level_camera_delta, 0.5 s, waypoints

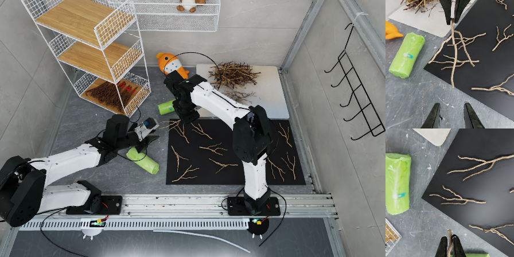R -15 757 499, -8 98 19, 53 21 -82, 5. L -134 779 431, 67 54 50, 51 16 -85, 27. Camera 891, 2 86 51, 100 -3 0

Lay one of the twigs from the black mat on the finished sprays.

R500500500500500501495 L527477512509513493499
